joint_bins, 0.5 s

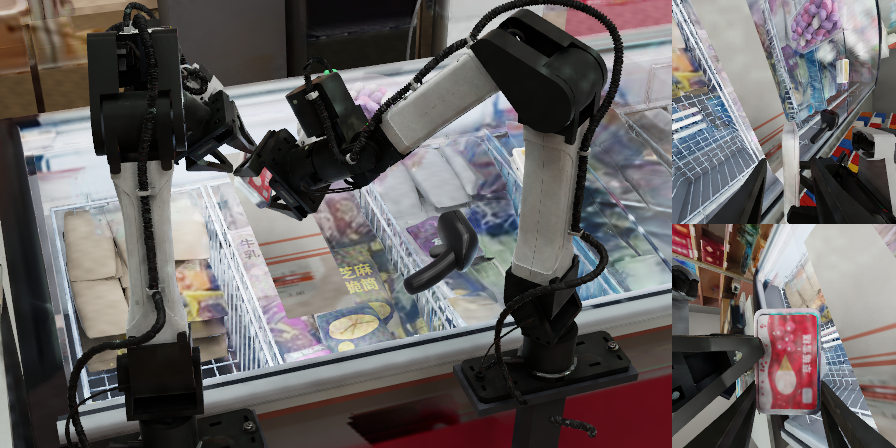R joints 38 91 45 12 0 71, 346 41 538, 65 51 -57, -22 -59 -78, 60. L joints -10 110 87 -49 39 -2, 397 52 556, 12 -67 -74, -29 -73 62, 44. Camera -874 312 1351, 78 -25 -58, -30 -95 0

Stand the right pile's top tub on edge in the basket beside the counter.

128 128 128 128 128 128 156 127 128 127 130 128 129 119
